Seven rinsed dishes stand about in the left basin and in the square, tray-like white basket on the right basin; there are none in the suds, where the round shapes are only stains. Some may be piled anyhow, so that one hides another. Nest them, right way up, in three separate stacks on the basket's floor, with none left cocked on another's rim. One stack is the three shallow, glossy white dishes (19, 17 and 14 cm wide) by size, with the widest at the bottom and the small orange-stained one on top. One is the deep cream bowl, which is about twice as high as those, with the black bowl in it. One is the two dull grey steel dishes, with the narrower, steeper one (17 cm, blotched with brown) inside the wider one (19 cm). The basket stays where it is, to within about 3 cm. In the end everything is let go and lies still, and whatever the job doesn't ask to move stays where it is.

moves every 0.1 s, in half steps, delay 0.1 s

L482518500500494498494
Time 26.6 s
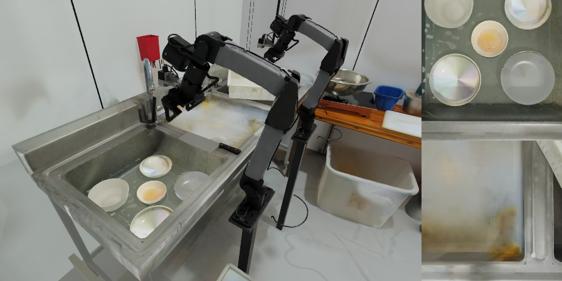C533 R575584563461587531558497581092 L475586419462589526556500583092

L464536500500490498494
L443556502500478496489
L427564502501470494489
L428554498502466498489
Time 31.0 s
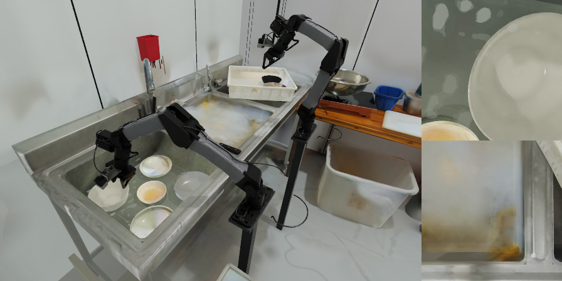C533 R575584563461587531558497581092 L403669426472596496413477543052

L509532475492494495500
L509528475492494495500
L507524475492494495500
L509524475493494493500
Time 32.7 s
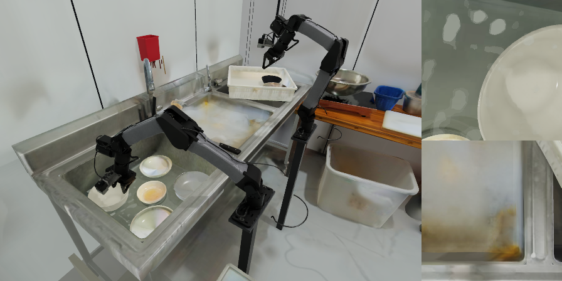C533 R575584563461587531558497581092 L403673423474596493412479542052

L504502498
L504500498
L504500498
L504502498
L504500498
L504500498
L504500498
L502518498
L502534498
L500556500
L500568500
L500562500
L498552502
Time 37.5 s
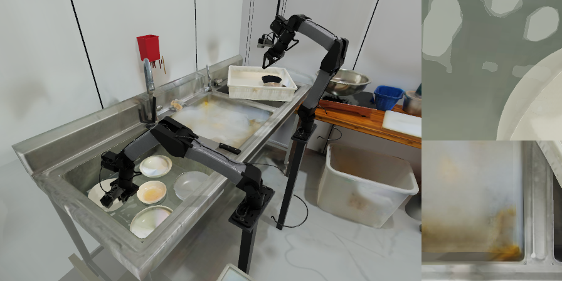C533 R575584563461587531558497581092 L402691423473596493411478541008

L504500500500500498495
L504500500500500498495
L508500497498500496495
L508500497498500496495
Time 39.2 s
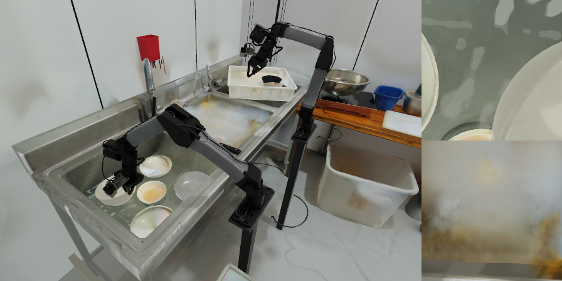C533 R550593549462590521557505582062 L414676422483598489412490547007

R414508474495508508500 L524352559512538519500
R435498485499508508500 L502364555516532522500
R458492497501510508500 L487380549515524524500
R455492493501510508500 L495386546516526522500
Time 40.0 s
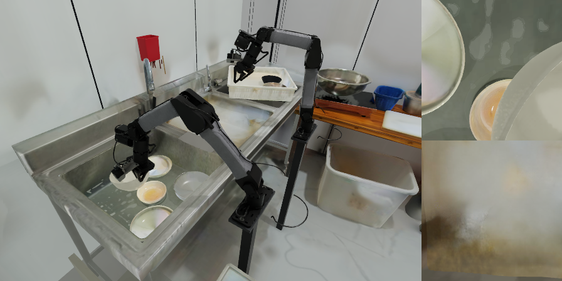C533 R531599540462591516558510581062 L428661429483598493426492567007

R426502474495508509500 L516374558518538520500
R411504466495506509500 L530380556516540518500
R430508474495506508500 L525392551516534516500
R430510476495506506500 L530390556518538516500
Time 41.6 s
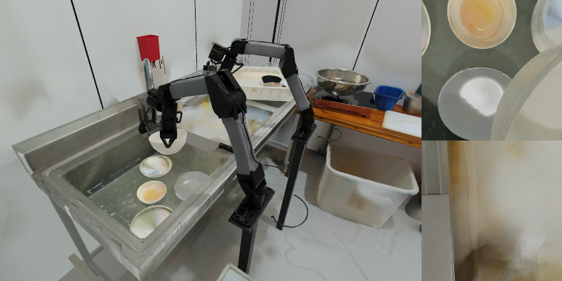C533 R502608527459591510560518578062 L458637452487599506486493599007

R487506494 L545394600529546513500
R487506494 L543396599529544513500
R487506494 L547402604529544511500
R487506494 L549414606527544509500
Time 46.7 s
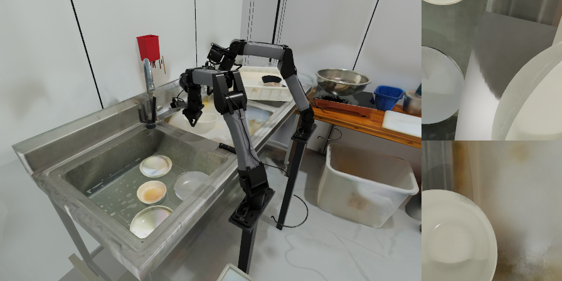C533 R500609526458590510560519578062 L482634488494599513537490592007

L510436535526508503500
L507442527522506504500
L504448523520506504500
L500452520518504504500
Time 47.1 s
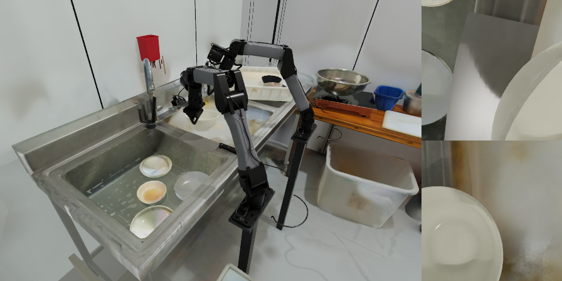C533 R500609526458590510560519578062 L483632490494598517538486591007

L500452520518504504500
L500454518516504504500
L498454518515504506500
L498454518515504506500
L498454518515504506500
L498454518515504506500
L498454518515504506500
L498456518516504504500
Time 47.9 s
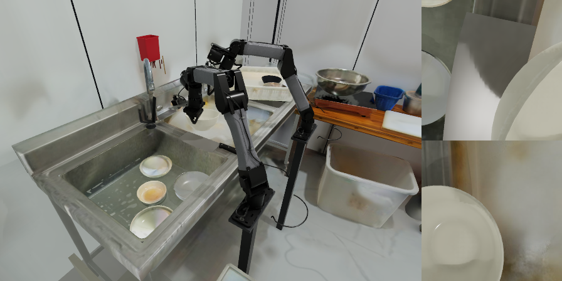C533 R500609526458590510560519578062 L483630490494598519539485591007

L498464516514504504500
L499480512510502501500
L499494506
L500502504
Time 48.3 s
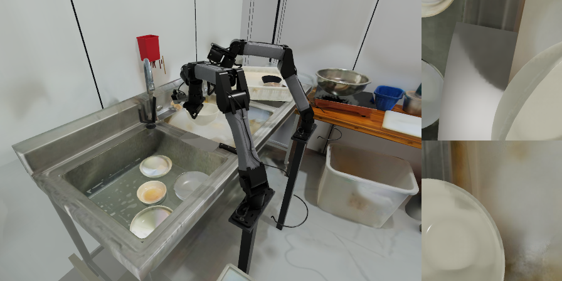C533 R500609526458590510560519578062 L483625492493597525540480590007

L500504504
L500504504
L500504504
L500504504
L500504504
L500504504
L500504504
L500504502
hold
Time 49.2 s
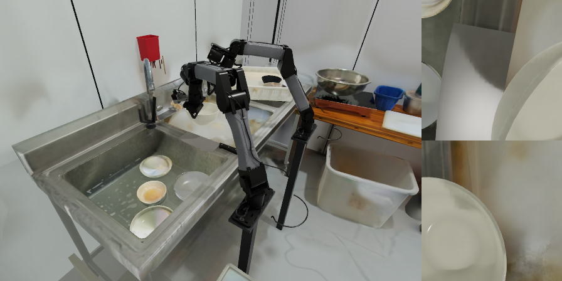C533 R500609526458590510560519578062 L483625493493596526540479589007

L500504500
L500504498
R496522502498500502500 L500504498
R492544501496500504500 L500502500
R490562503493500505500
R486548502493500509500
R477516504494500519500
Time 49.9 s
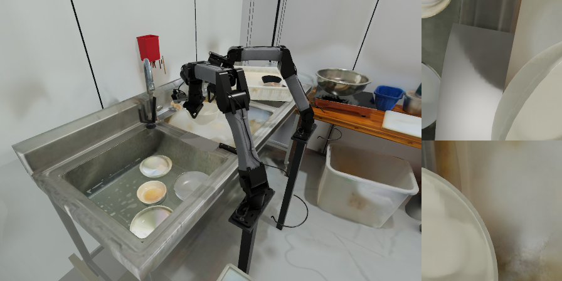C533 R502622526465593509561515578062 L483625493493596526540479589007

R476496501493500523500
R482486500494498521500
R484482502494500519500
R486480502494500517500
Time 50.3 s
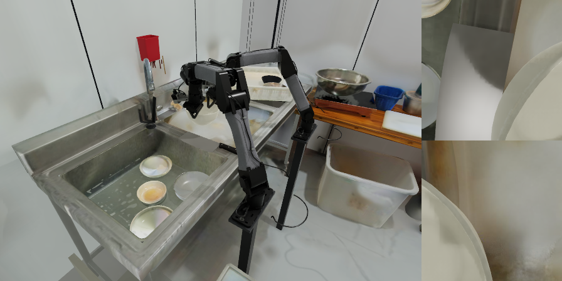C533 R499626525462592509561518578062 L483625493493596526540479589007

R490484503494500515500
R494488503494500513500
R494488503495500511500
R494486503495500511500
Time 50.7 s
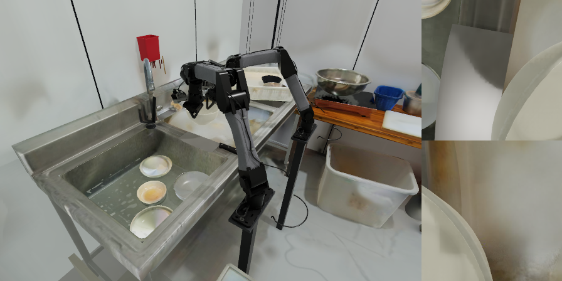C533 R499628525461592509560518578062 L483625493493596526540479589007

R494486503495500511500 L500504498
R496486504495500511494 L500504498
R498486502495500509494 L500504498
R498484502495500509489 L500504498
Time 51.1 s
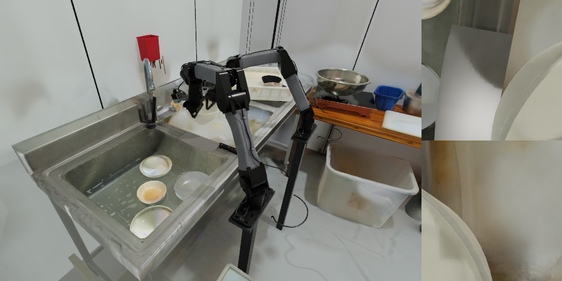C533 R498629525460591509560519578057 L483625493493596526540479589007

R498480502495500509489 L500506496
R498480504495500509489 L500506496
R498482504495500509489 L502506496
R498480504495500509489 L500506496
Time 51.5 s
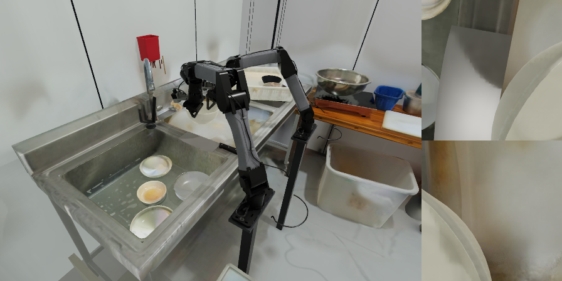C533 R498629525460591509560519578040 L483624493493596526540479589007

R498480502495500509489 L500506496
R498480502495500509489 L502506496
R498482504495500509489 L500506496
R498482502495500509489 L500506496
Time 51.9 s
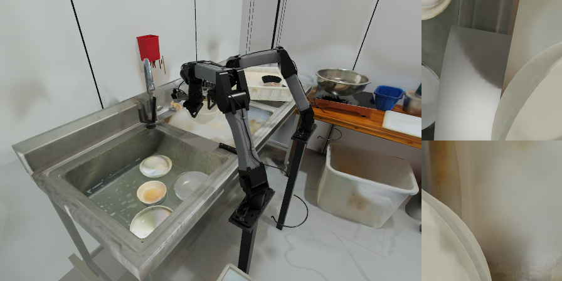C533 R498629525460591509560519578023 L483624493493596526540479589007

R498482502495500509489 L500506496
R498482502495500509490 L502506496
R500482502495500509492 L502506496
R500482504495500509494 L500506496
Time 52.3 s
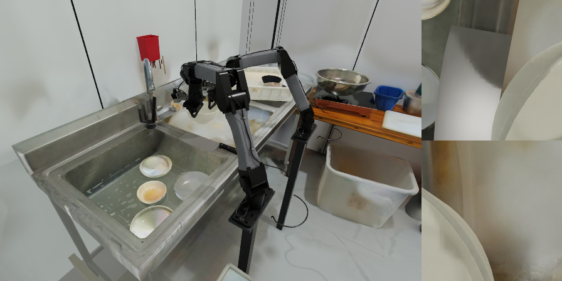C533 R498629525459591508560520577009 L483624493493596527540479589007

R502482504497500508495 L500506496
R502482504497498508495 L500506496
R502482504499496506495 L500506496
R502482504499494506504 L500506496
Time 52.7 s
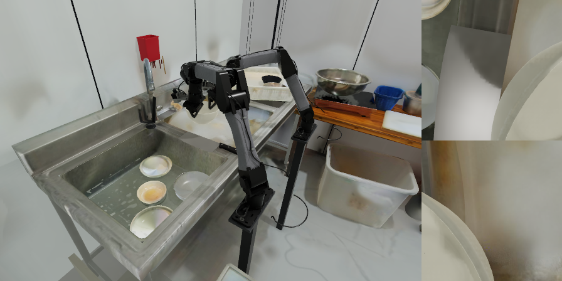C533 R498629525459591508562522575008 L483624493493596527540479589007

R502482504499492506500 L500506496
R502482504499492506500 L500506496
R502482504499492506500 L500506496
R502482504499492506500 L500506496
R502482504499492506500 L500506496
R502482502501492506500 L500506496
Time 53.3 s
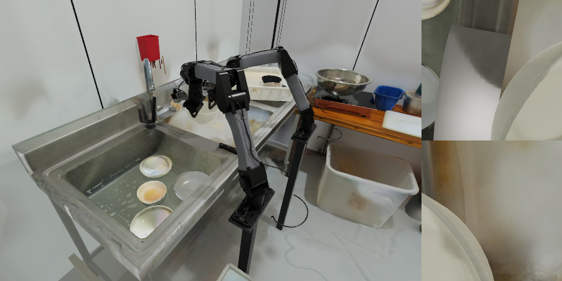C533 R498629525458591508562522575008 L483624493493596527540478589007

R500482502501492506500 L500506496
R498484500501494506500 L500506496
R494484499501494506500 L497506494
R494484499501494506500 L497506494
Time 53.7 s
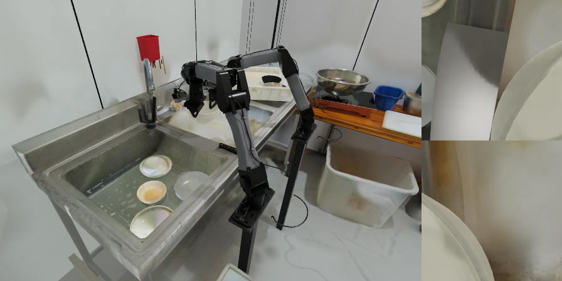C533 R498629526458591508562522575008 L484624494493596527540478589007

R494484499502494504500 L497506494
R494484499502494504500 L496506496
R494484499502494504500 L497506494
R494484499502494504500 L496506496498502502534
R494484499502494504500 L497506494498502502534
R494484497499498506500 L497506494496500502520
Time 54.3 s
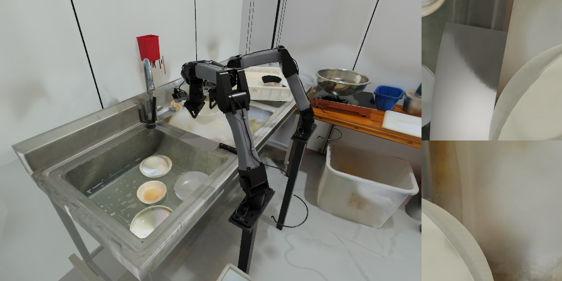C533 R499629526459591507559520578007 L484624494494596527541477588039

R489482495497502508500 L495506493
R489482495497504508500 L495508491
R489482495495506508500 L495512489494496501500
R489482495495506509500 L498492482494496501500
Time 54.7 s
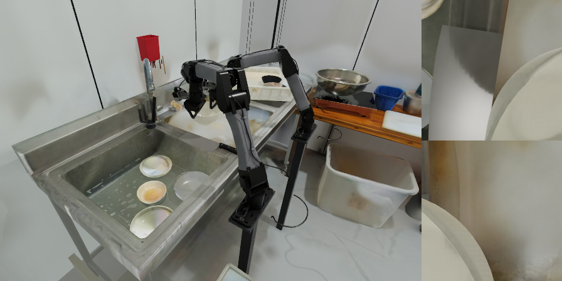C533 R499629526459591507558519579007 L484623494494596529542477588040

R489482495495506509500 L501468474494496501500
R489482495495506509500 L500454450494498501500
R489482495495506509500 L500448424492498499500
R489482495495508508500 L500466424488496497500
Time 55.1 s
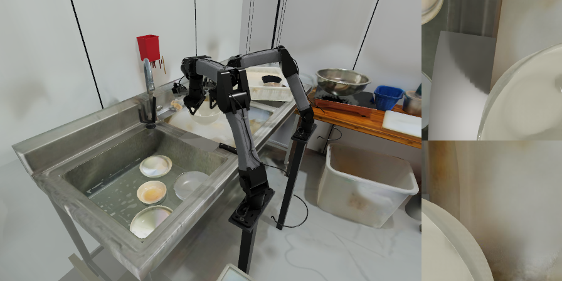C533 R499629526459591507558519579007 L483616493492594532543474587040

R489482495495506508500 L497504415486498496500
R490482497495506508500 L494546411484502496500
R490482497495506508500 L491576402485504494500
R490482497497506508500 L485558434490502499500
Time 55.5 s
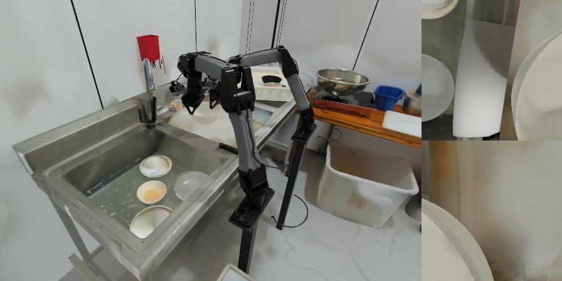C533 R499629526459591507558520579007 L483616480495596528542477588040

R499478510497508508500 L480550447
R508472523497510508500 L479552449500506504500
R516468536497512508500 L481566432498506502500
R513472530497510508500 L482552446
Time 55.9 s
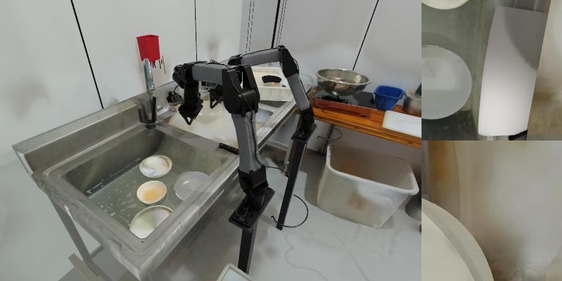C533 R501627529459591507559521578007 L480623471495596528544477587040

R520470538497514506500 L481552450498506502516
R529470544498514504500 L484556448500508502516
R540468555498518504500 L484572430498508502508
R534474542498514502500 L488556444496504502500
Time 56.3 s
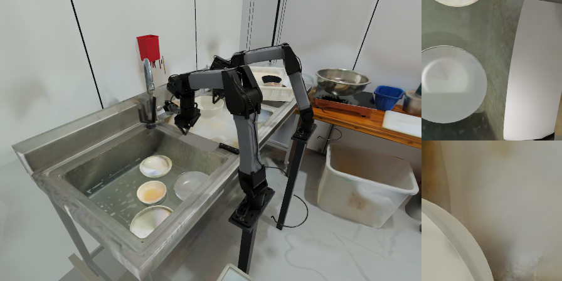C533 R504624536457590510563522574007 L477630462496596528546477586056

R537472544498518502500 L487554450498506502500
R541474547498518500500 L487556450500508502500
R552476556498522498500 L486572430498508500500
R541482545498520498500 L490560443496506500500
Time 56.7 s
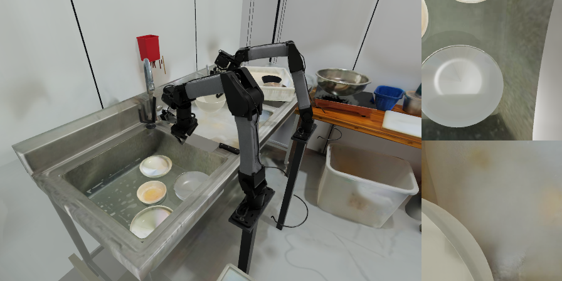C533 R510619545457589514569523569007 L474637455496596529549476584056

R543478549498522498500 L492560449496508500500
R545478549498524498500 L494562449498508502500
R554476560498530496500 L495578435496508500500
R545478549498526498500 L498566443494504497500
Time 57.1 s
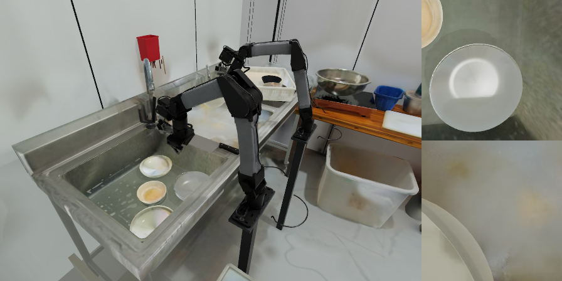C533 R516616554458589517575523563007 L471644447496595530551476583056

R546476553500528498500 L497564451496506500500
R546472555500530498500 L497574451498508498500
R551468562500534498500 L501594438494508495500
R542470553502530498500 L506584448493506493500
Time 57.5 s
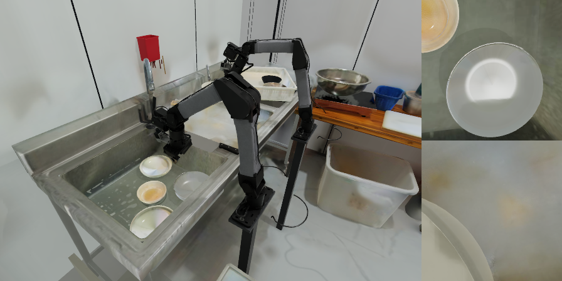C533 R523614562462590520581522554007 L468650440494595531554477581056

R540460559504532500500 L511590459493506491500
R540450561504532502500 L514596463495506491500
R545444569504536504500 L515608455493504489500
R538454559506532503500 L519594460493502489500
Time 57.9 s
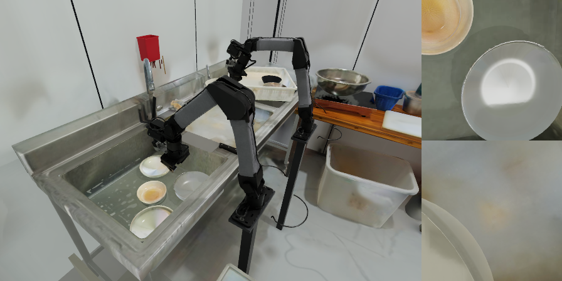C533 R529610571465591525588522543007 L466659436495595531556477579056

R542458559504532500500 L521584472493502491500
R544460557504532500500 L524580483495502491500
R549454568504536500500 L526588481495500489500
R538466559502532500500 L530580479493500487500
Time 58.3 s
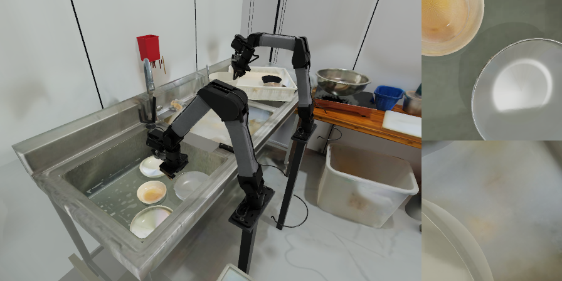C533 R535605580468590530592522532007 L464667435494595532558477578056

R542472561502534498500 L533572477493498487500
R543482565500534496500 L530562479493498489500
R548488574499538494500 L532566479493498489500
R535500562499532494500 L537562476493496487500
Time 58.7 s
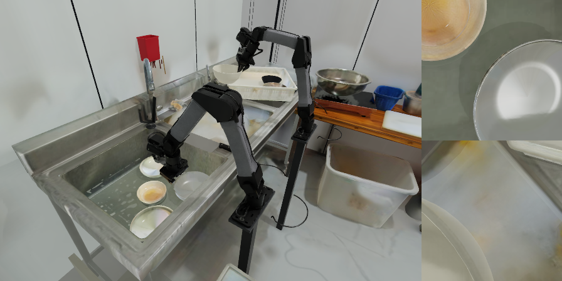C533 R543597589470588536595524520007 L464671435494594532559478578056

R535512566497534492500 L537554476491496487500
R539520567495534489500 L537546476491496487500
R544516577495536491500 L537544476492496485500
R537516564497532492500 L539544476492496485500
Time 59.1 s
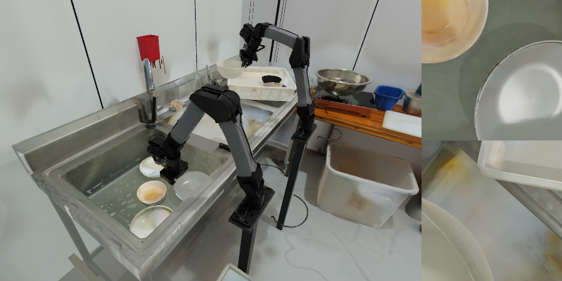C533 R549595598475589539597524508007 L463673435493594533559478577056

R541518567497532492500 L539544474492496485500
R541522569497534492500 L539544476492496485500
R547526582495536493500 L539544474492496485500
R537528564495530493500 L541544474492496483500
